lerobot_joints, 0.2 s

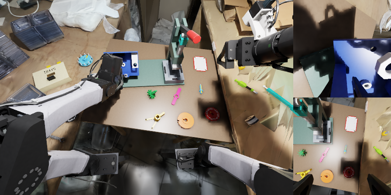R joints -13 76 99 -84 -5 -13, 276 -277 308, 49 -1 -87, 1 -100 2, 92. L joints -22 90 47 -4 -15 -106, 394 126 82, 71 0 -70, 70 0 71, 29. Camera 32 10 599, 41 -4 -91, -6 -100 1
{"right_j1.pos": -12.9, "right_j2.pos": 76.1, "right_j3.pos": 99.2, "right_j4.pos": -83.6, "right_j5.pos": -4.9, "right_j6.pos": -12.6, "right_grip.pos": 100, "left_j1.pos": -21.8, "left_j2.pos": 89.9, "left_j3.pos": 47.5, "left_j4.pos": -3.6, "left_j5.pos": -14.7, "left_j6.pos": -105.9, "left_grip.pos": 31}

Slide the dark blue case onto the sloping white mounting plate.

{"right_j1.pos": -12.9, "right_j2.pos": 76.1, "right_j3.pos": 99.2, "right_j4.pos": -83.6, "right_j5.pos": -4.9, "right_j6.pos": -12.6, "right_grip.pos": 100, "left_j1.pos": -21.0, "left_j2.pos": 88.8, "left_j3.pos": 46.5, "left_j4.pos": -5.3, "left_j5.pos": -13.1, "left_j6.pos": -104.9, "left_grip.pos": 31}
